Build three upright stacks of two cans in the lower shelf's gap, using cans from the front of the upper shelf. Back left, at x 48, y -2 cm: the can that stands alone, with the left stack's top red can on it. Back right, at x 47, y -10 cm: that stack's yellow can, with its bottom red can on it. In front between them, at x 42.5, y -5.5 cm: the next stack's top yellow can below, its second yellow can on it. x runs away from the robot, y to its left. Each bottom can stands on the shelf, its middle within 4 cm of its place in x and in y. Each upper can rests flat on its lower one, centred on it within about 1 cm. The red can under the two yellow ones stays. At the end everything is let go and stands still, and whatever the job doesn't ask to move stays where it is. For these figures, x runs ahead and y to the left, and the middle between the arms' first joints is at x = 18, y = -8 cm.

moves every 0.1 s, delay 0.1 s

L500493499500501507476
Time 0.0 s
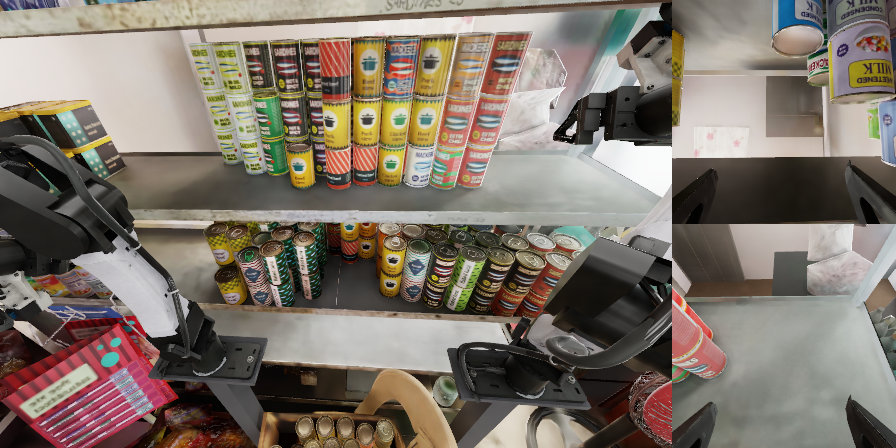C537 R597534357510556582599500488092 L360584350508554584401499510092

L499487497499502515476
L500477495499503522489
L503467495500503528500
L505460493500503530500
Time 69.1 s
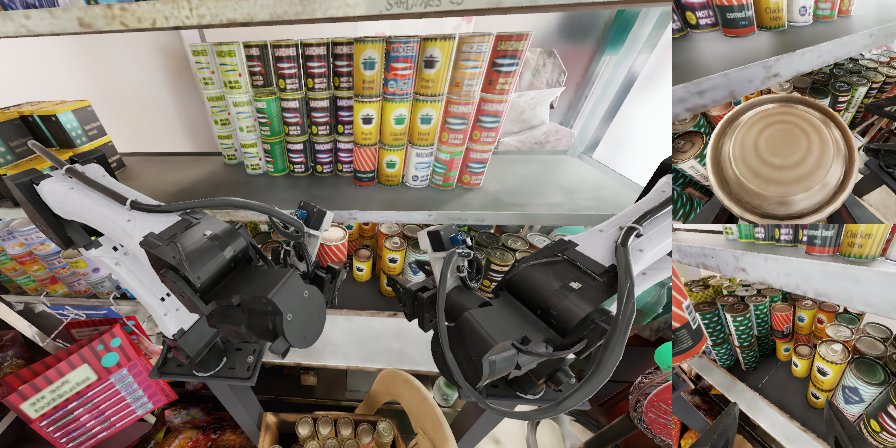C537 R525581328456526586589500545060 L496577330553534578582505443052

L498531509504493495490
L497540512506492499490
L495530511506493500490
L495527517506494500490
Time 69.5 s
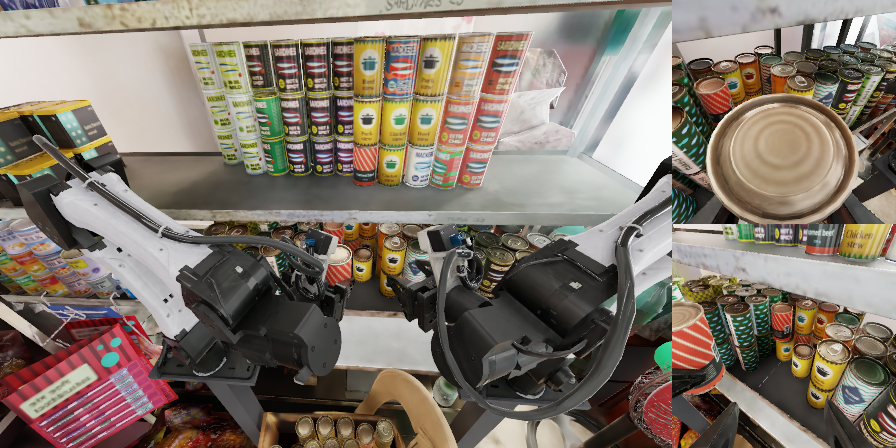C537 R525581328456526586589500545060 L497590332549534580585503447052

L497527523505495498490
L492524522507496503490
L489522526509499509490
L493520529507500506490
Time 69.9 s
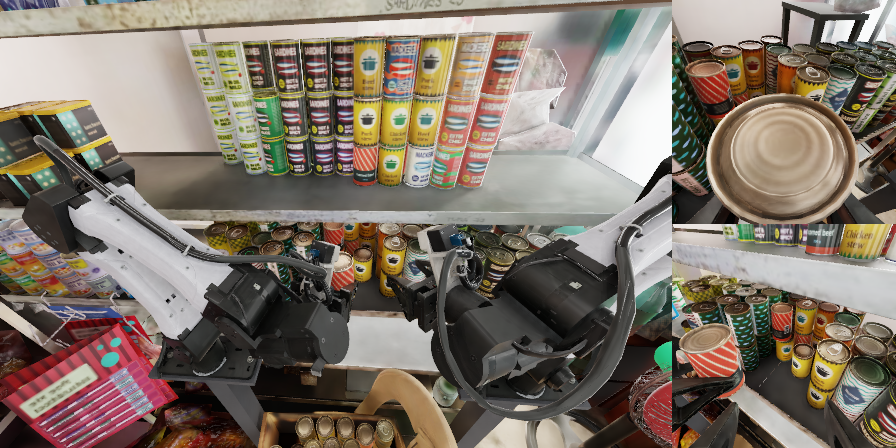C537 R525581328456526586589500545060 L500597337548530582587494451052

L493520538507502509490
L494521541507504514490
L494518529506505515490
L499517523505508514490
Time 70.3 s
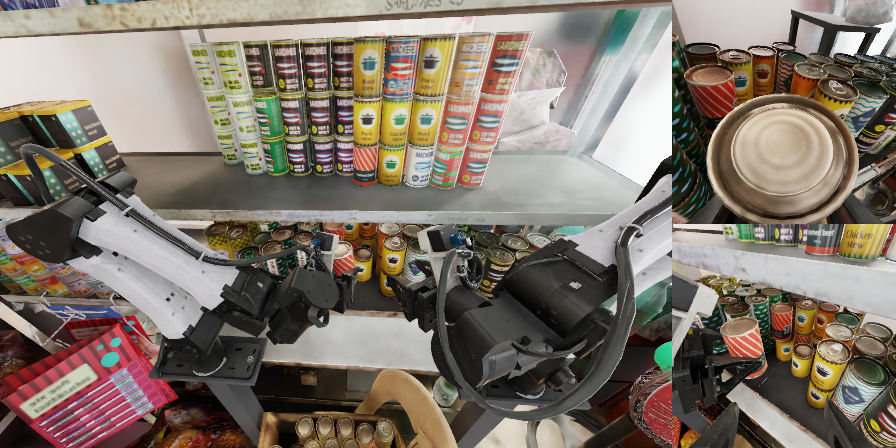C537 R525581328456526586589500545060 L500600349547527584588492453052

L502515520503508510490
L503516520503507510490
L503518515502507510490
L502512514501505506490
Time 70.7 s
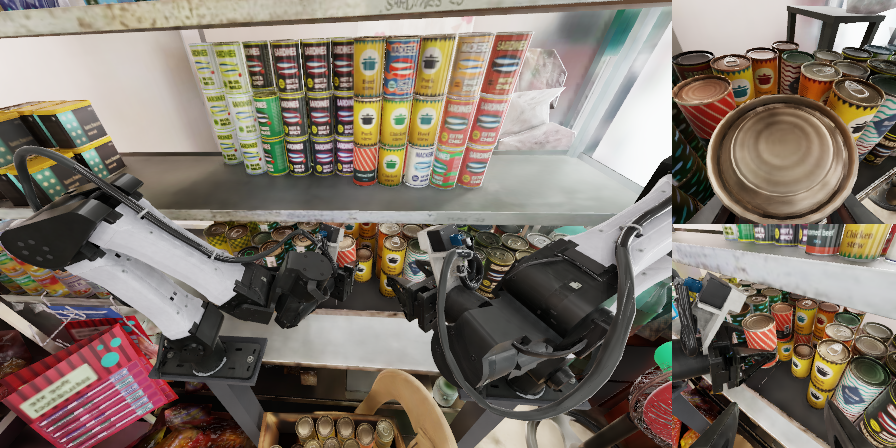C537 R525581328456526586589500545060 L502603357550528582585501448052

L501508510500504504490
L501508506500504503490
L501507505500503502490
L501507505500503502490
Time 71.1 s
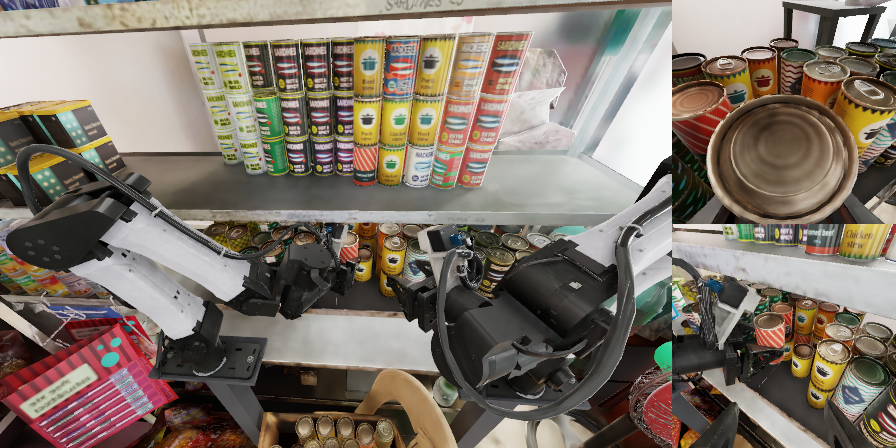C537 R525581328456526586589500545060 L503604361551528581584502446052

L500507506500503502490
L501507506500503502490
L500507504500502502490
L500506501500502502490
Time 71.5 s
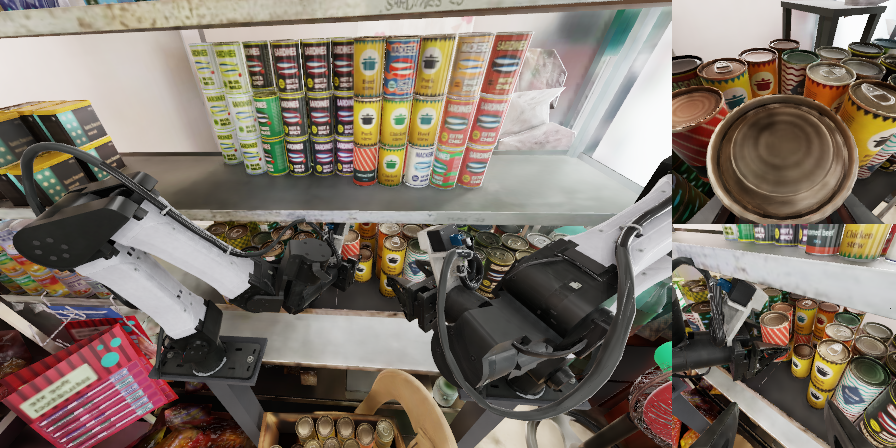C537 R525581328456526586589500545060 L504605364552529580584503445052

L499504499
L498503499
L498503499
L497503499
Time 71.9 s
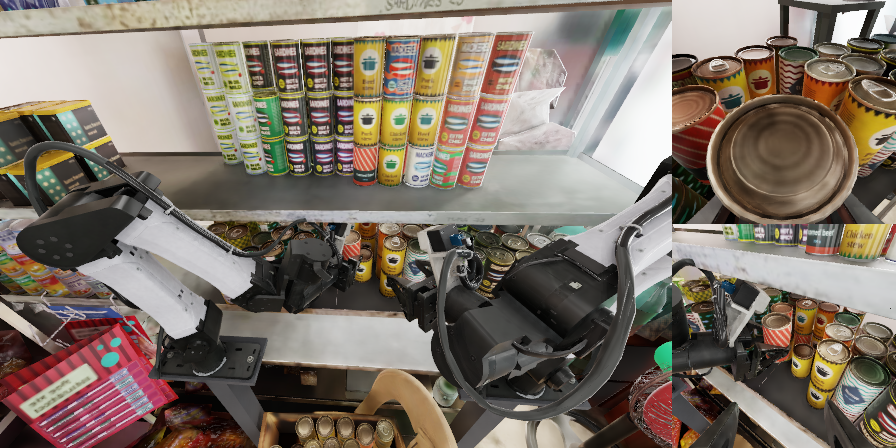C537 R525581328456526586589500545060 L504605364553529580583503444052

L497504499
L497504499
L497504499
L498503499
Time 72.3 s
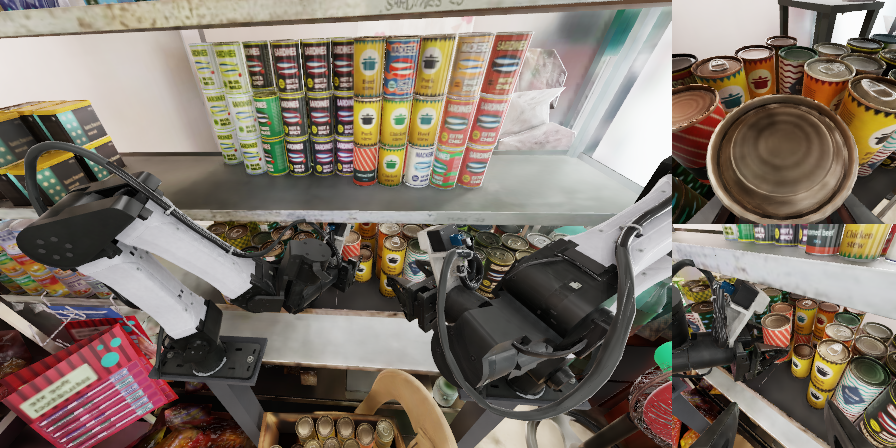C537 R525581328456526586589500545060 L504605364553529580583503444052

L499501500
hold
hold
L504500506
L509500512
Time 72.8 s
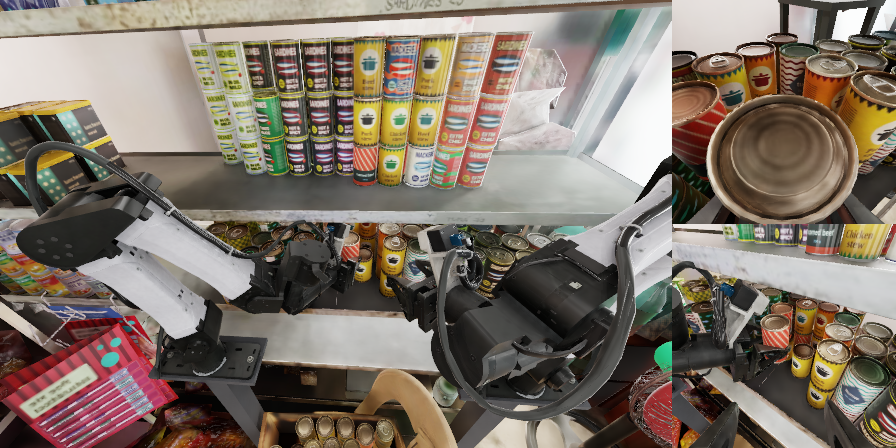C537 R525581328456526586589500545060 L504606364553529580583503444052

L516500522
L523497526
L527490525500502498490
L526492520500503498490
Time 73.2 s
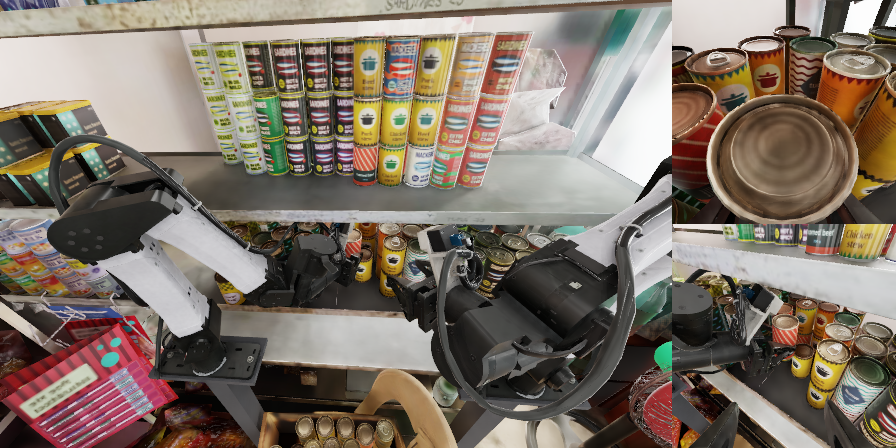C537 R525581328456526586589500545060 L507609372550531581584505446052

L522494516501503497490
L519496514501502497490
L517496511
L515493509
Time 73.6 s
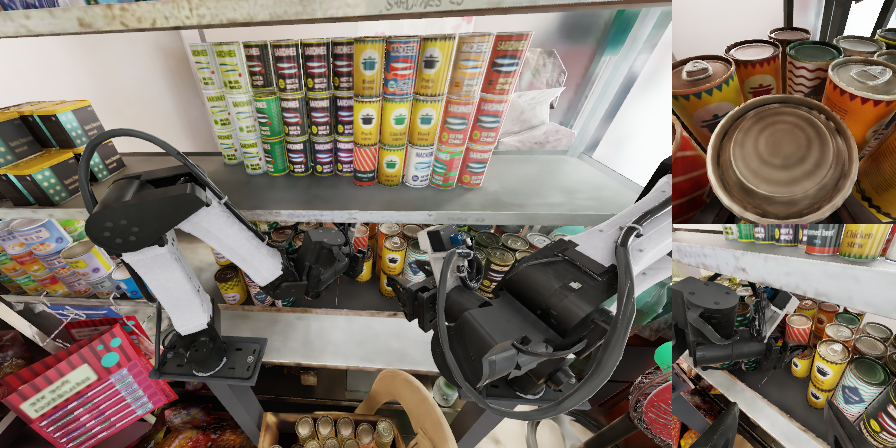C537 R525581328456526586589500545060 L510611377551532580583505445052

L513493507501502497490
L511496505
L510499504
L509501503
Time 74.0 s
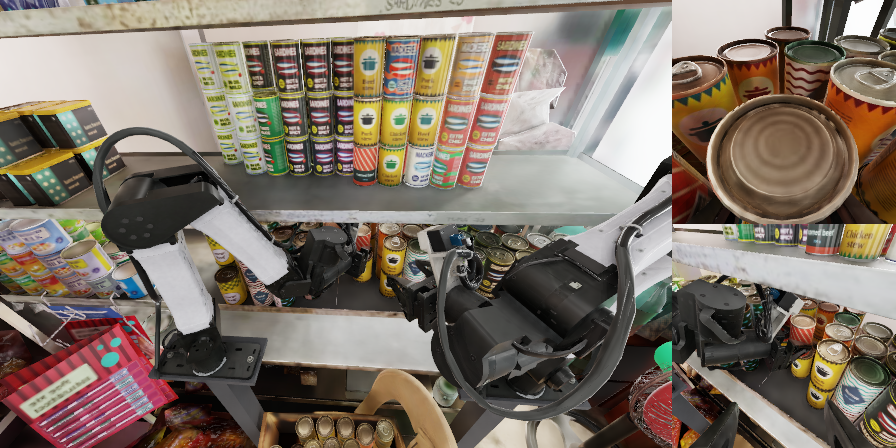C537 R525581328456526586589500545060 L512611378552530580583503445052

L507502503
L506501502
L505501502
L505502502
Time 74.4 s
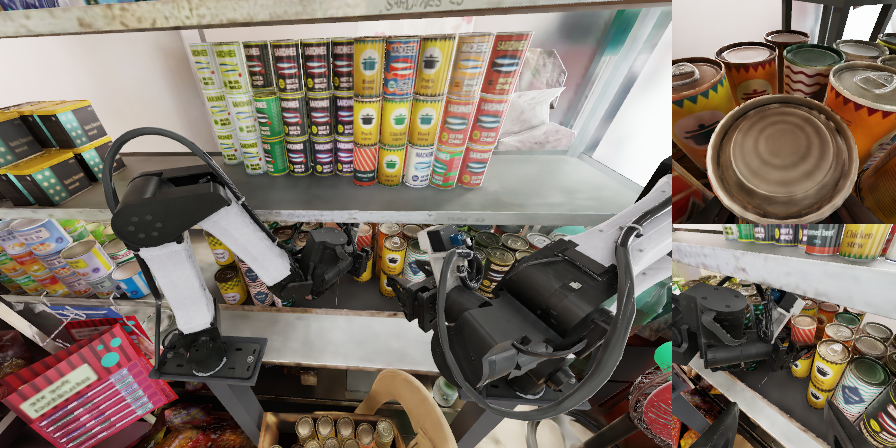C537 R525581328456526586589500545060 L512611378552529580583502445052

L505501502
L505501502
L504501501
L503501500
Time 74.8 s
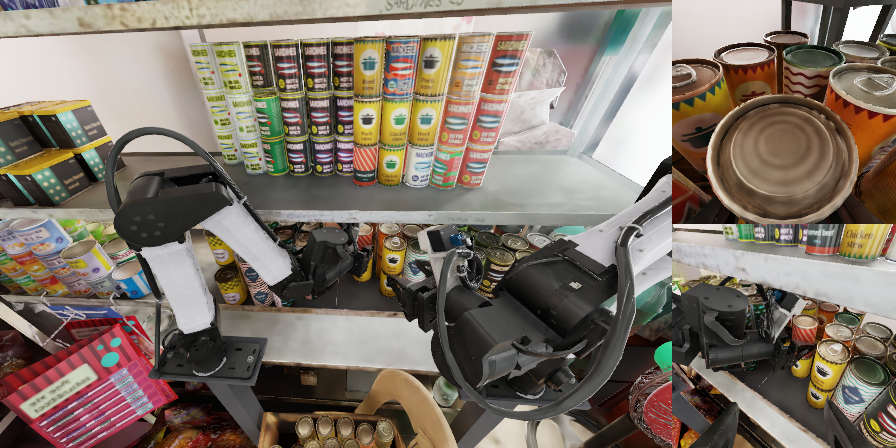C537 R525581328456526586589500545060 L513611379552529580583502445052

L502501500
hold
hold
hold
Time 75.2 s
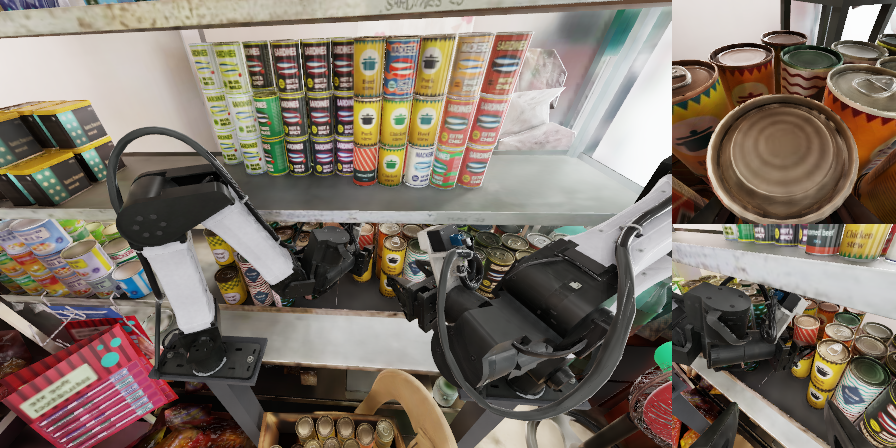C537 R525581328456526586589500545060 L513611379553529580583503444052

hold
L500501499500500501514
L500501499500500501509
L500500499500500500505
hold
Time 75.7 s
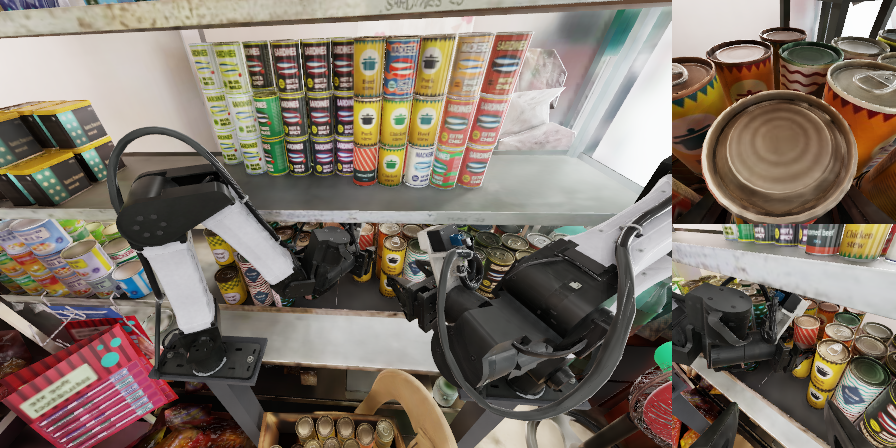C537 R525581328456526586589500545060 L513611379553530580583503444062

L497497493
L495495487
L487491478
L481488473
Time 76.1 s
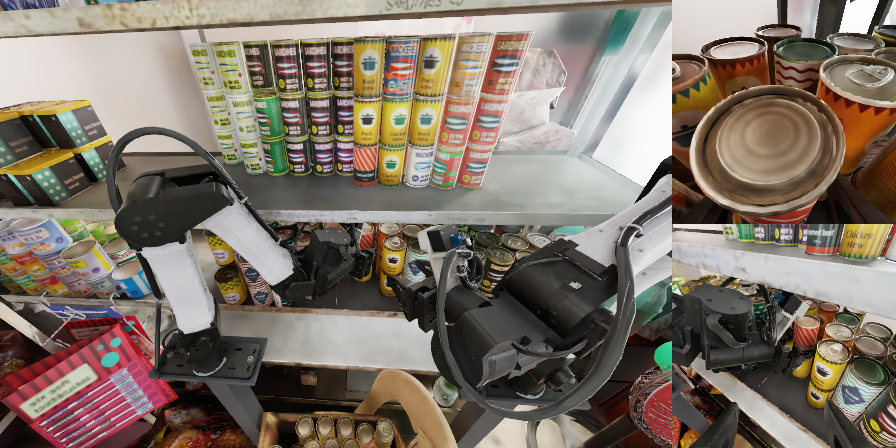C537 R525581328456526586589500545060 L514611376554531578582505442061

L478488475500497498500
L476493482500493498500
L476496487500491498500
L475499491500489498500
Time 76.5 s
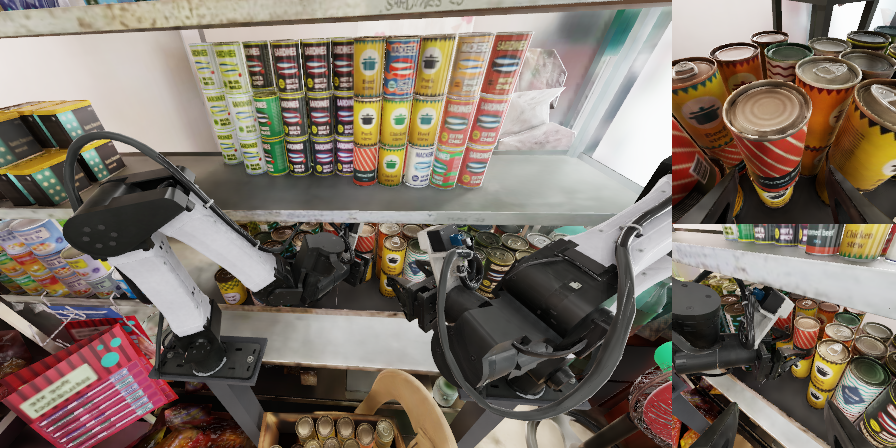C537 R525581328456526586589500545060 L510608368553531579582505443061

L477499493500489498500
L478499495501490498500
L480499496501491497500
L480500497501491498500
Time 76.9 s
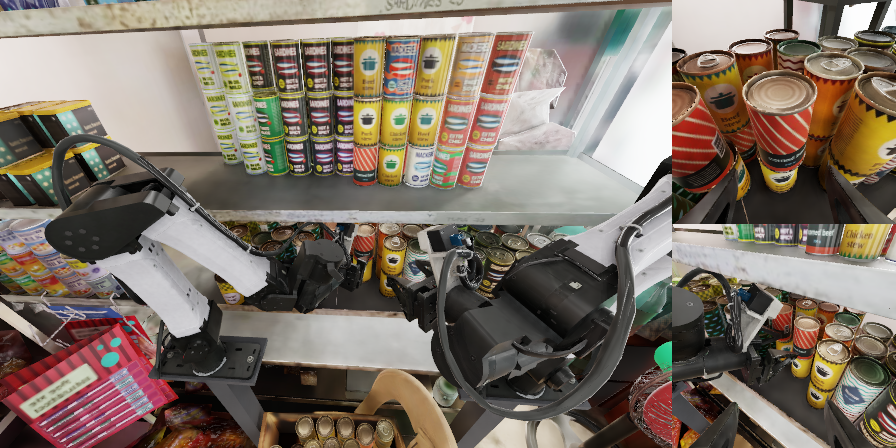C537 R525581328456526586589500545060 L506607366548530582585504448061

L480501497500491499500
L480501497500491498500
L483499498500492497500
L486500499501494498500
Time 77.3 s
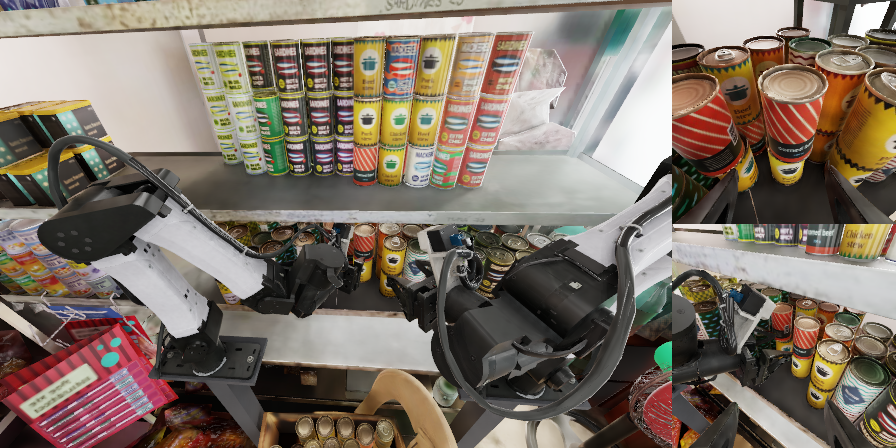C537 R525581328456526586589500545060 L504608365544530585588505453061

L488500500501495498500
L489500500501496498500
L490501499500497499500
L491501499
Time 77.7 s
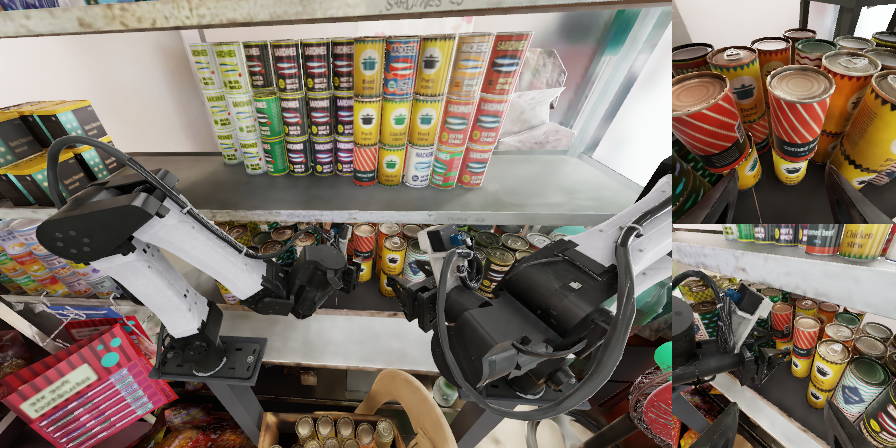C537 R525581328456526586589500545060 L503608365542530586589505455061

L493500500
L495500500
L497501500
hold
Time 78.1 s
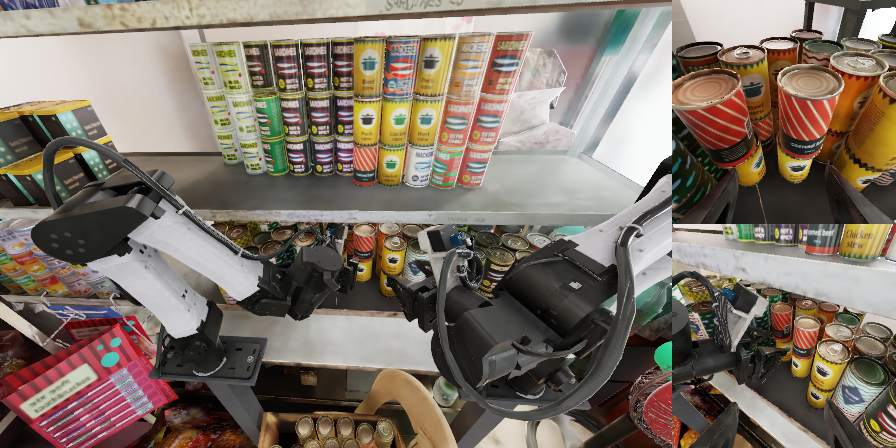C537 R525581328456526586589500545060 L501607365541529586590503457061

hold
hold
hold
hold
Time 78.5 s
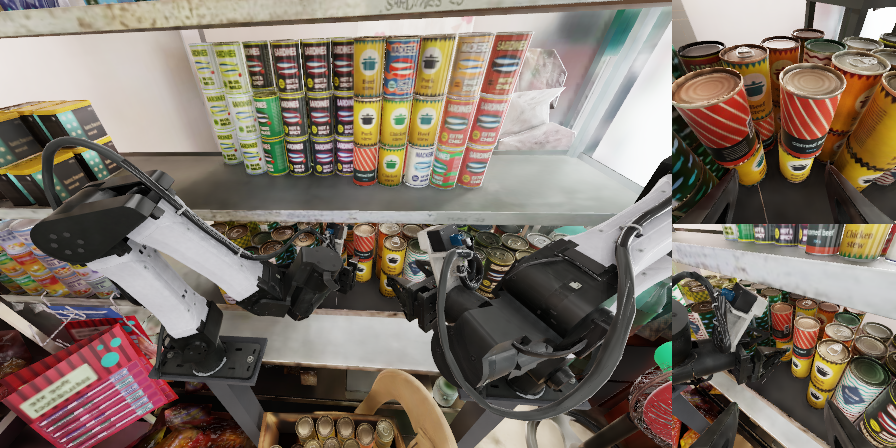C537 R525581328456526586589500545060 L501607365540530587590504457061

L498501501500498500460
L497502502501495499460
L494505505501489499478
L491508508501484499500
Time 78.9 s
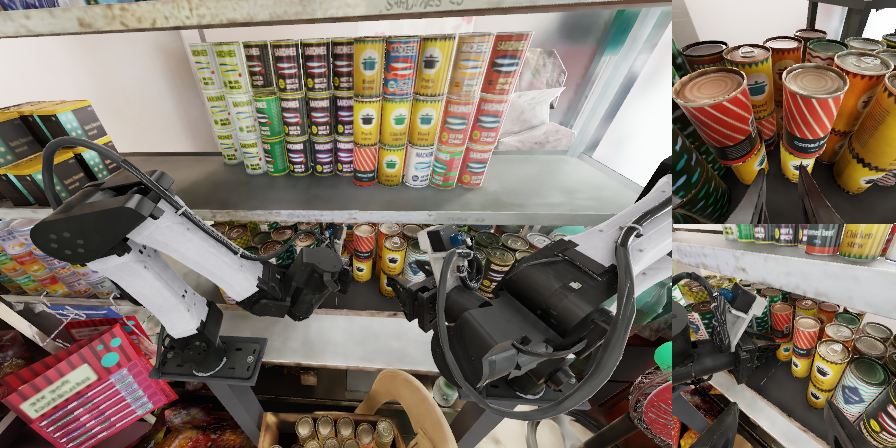C537 R525581328456526586589500545060 L500608365537529588592504460020

L490508512502479499500
L492501514503476495500
L492498516504476493500
L492497518505477492500
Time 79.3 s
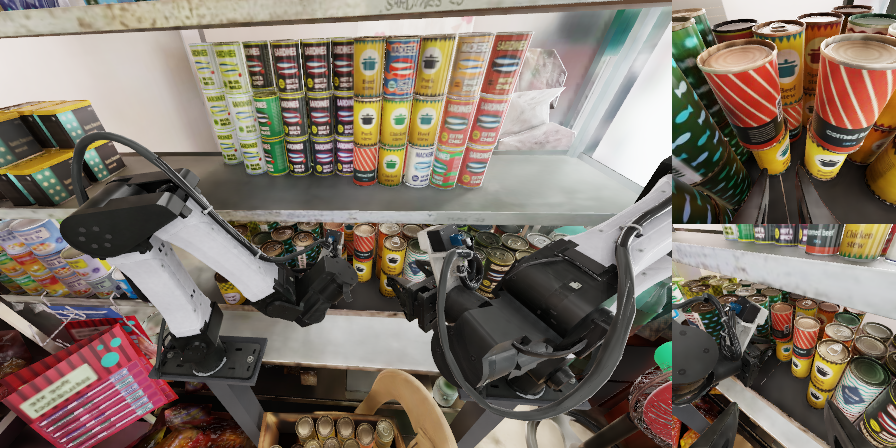C537 R525581328456526586589500545060 L496614368517530594597510479018

L494497517505481492500
L496497517504484492500
L498495515503489493500
L501495514503493494500
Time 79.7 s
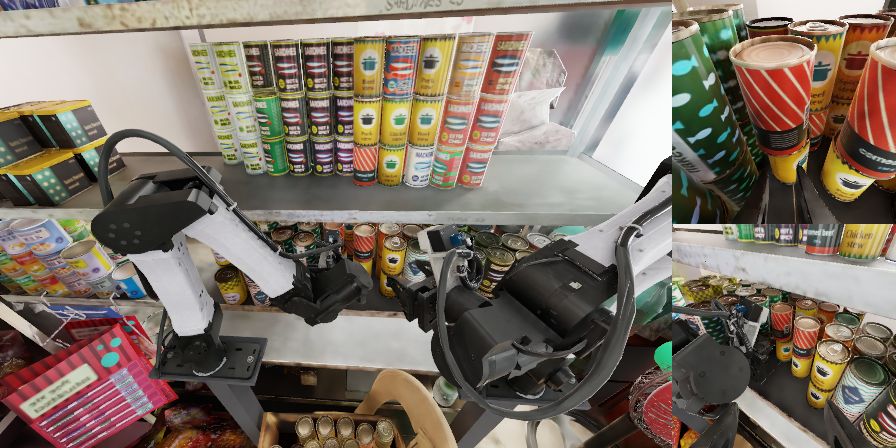C537 R525581328456526586589500545060 L493614372504527596600507494018

L503495513502496497500
L504498512501497499500
L505499511
L507499510
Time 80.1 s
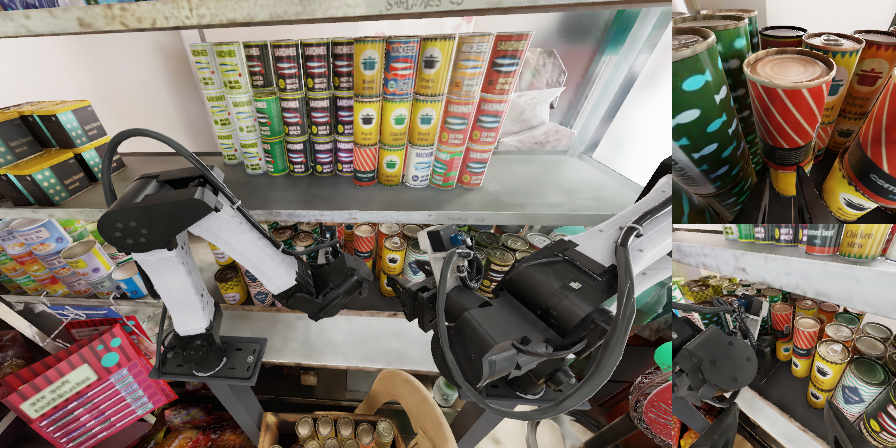C537 R525581328456526586589500545060 L493613374501526597600503498018

L509499510
L510499509
L510499508
L509499507
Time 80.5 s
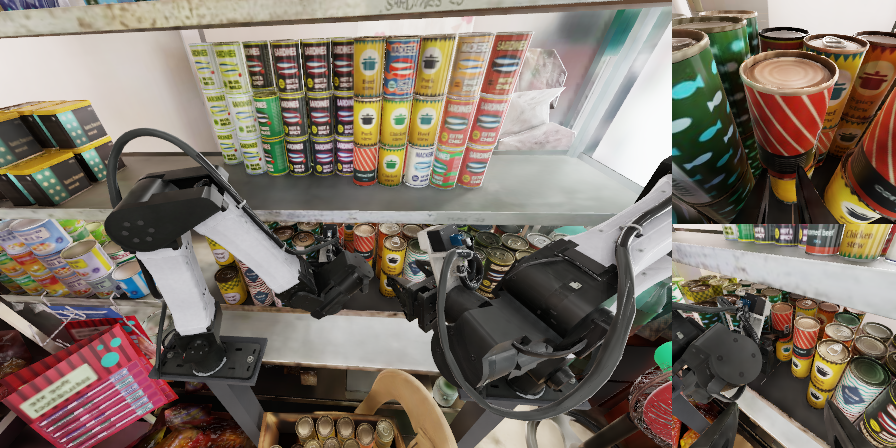C537 R525581328456526586589500545060 L493613375501525597600503499018

L509499507
L508499507
L509499504
L509499502
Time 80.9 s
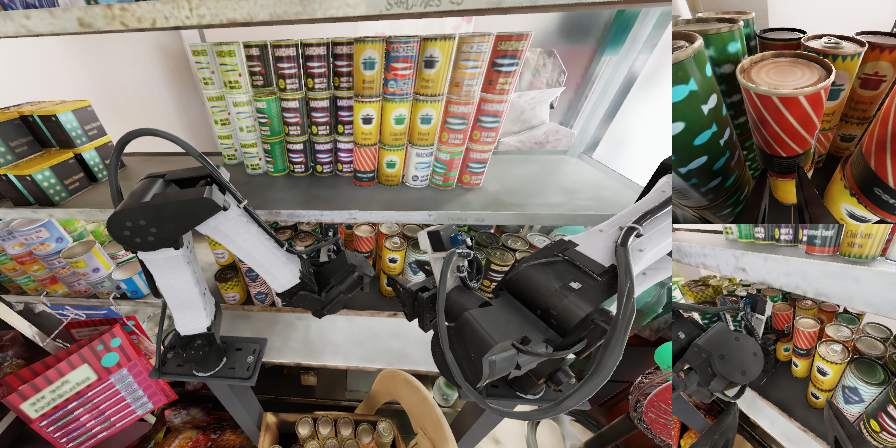C537 R525581328456526586589500545060 L494613376501525597600504498018

L509500498
L509500494
L510498493500502498500
L510495493501503497500
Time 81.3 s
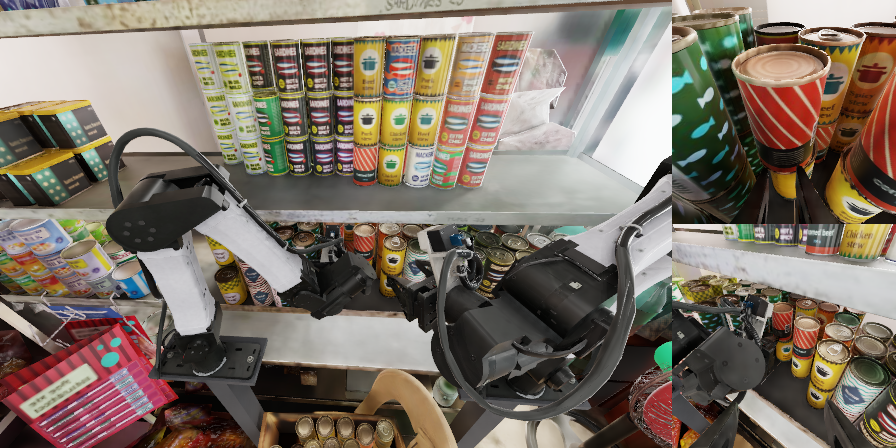C537 R525581328456526586589500545060 L494614374501527596600506497018

L510493489500507498500
L510492485499511498500
L507494488499510500500
L508496490498512502500
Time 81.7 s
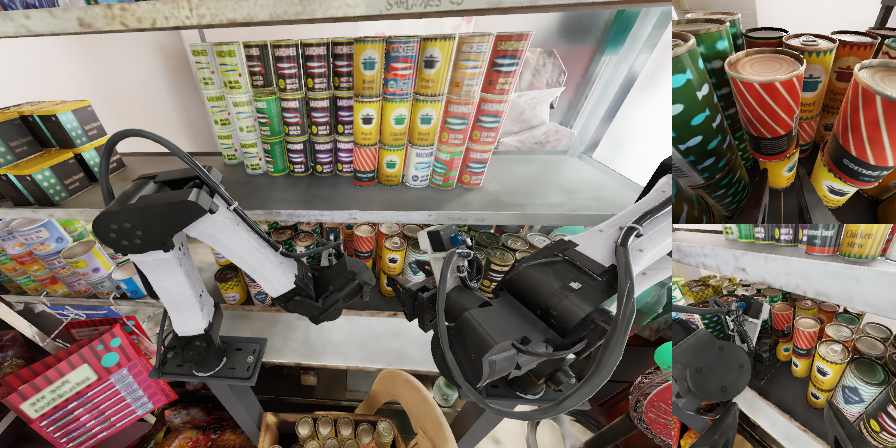C537 R525581328456526586589500545060 L496611370510526596599501490018

L508498490498513503500
L509497489498515503500
L509499493499511503500
L509500494499511504500
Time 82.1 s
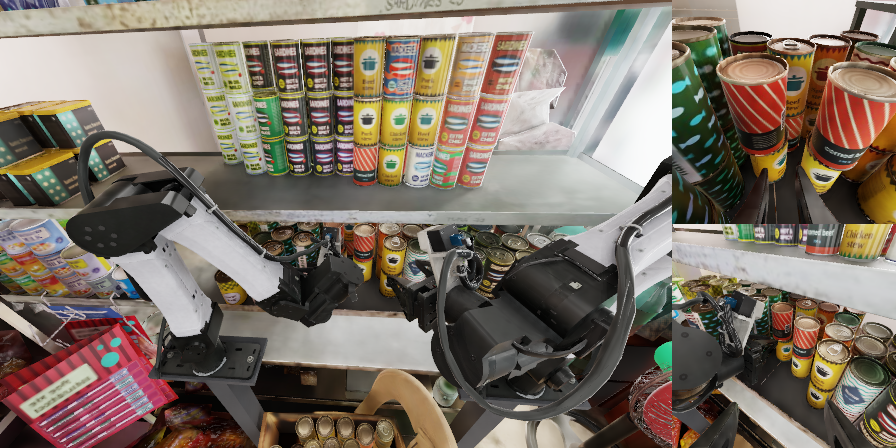C537 R525581328456526586589500545060 L497610367520527594598501479018

L509500493499511504500
L509498491499512503500
L509498493499510502500
L508499494499509502500
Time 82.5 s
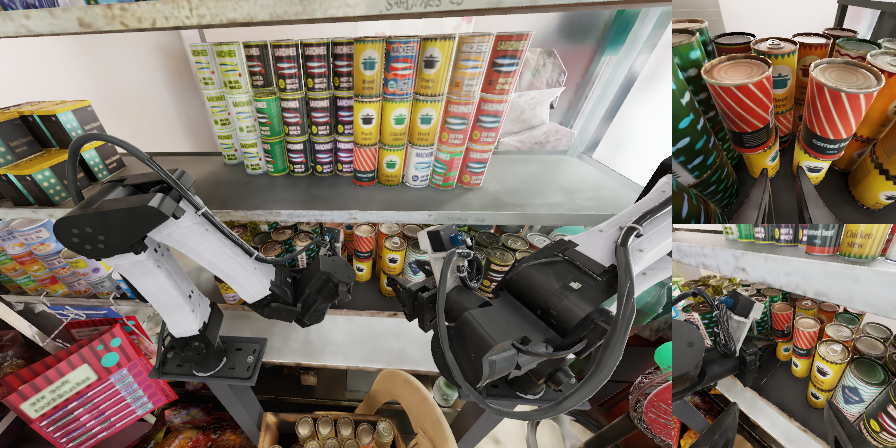C537 R525581328456526586589500545060 L498609365528528592596502471018

L508499494499509502500
L507499495499508502500
L506499496500506501500
L506500497500504501500
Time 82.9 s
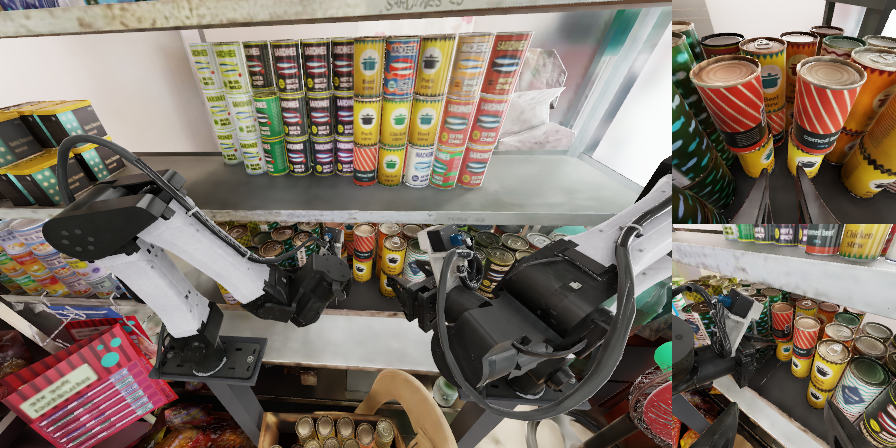C537 R525581328456526586589500545060 L499609364532529590594503466018

L505501498500503501500
L504500499
L504501499
L504500499
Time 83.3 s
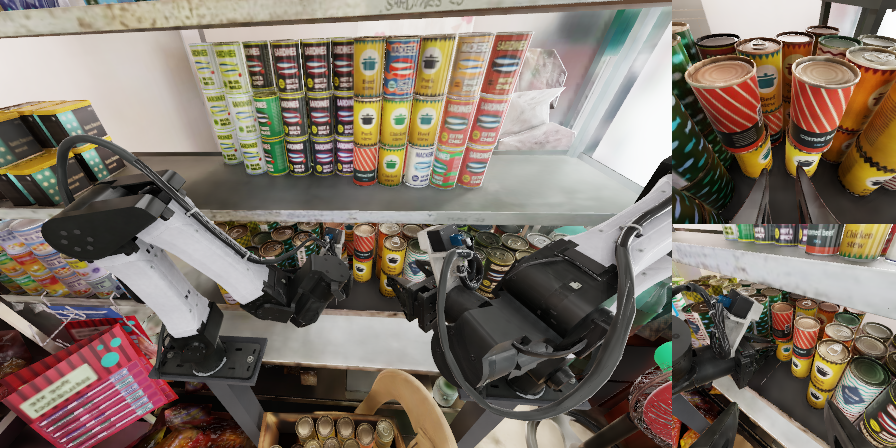C537 R525581328456526586589500545060 L500609364534529590593503464018

L502501500
hold
hold
hold
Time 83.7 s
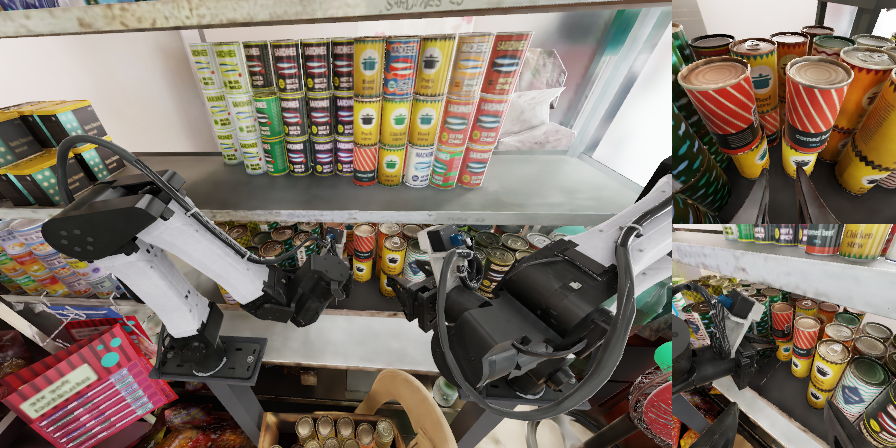C537 R525581328456526586589500545060 L500609364535529589593503463018

hold
R500496500501499500524 L500499493500500500540
R500493499501499500524 L501497485500500501540
R500487499501498500511 L499492473500500500525
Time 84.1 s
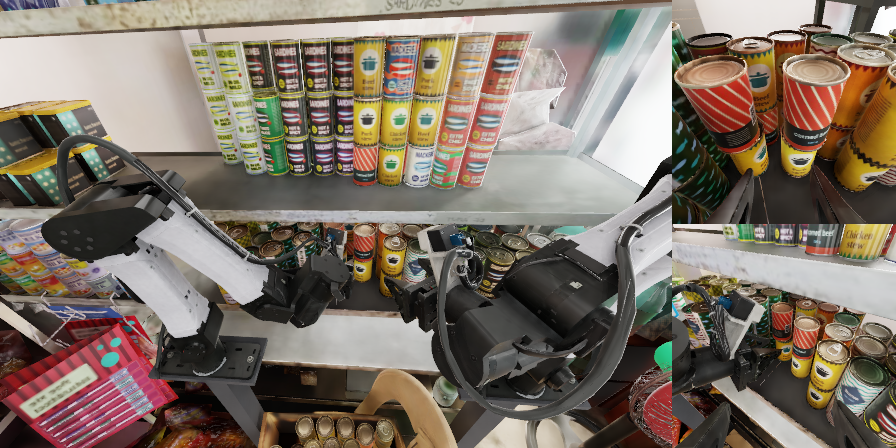C537 R525580328456526586589500546083 L500611361536531588591508460057

R499481498501497501500 L499480467500500495508
R499479498501497502500 L502471472501498489500
R498474497501497502500 L500465474501499486500
R497470496502496502500 L496465472500502488500
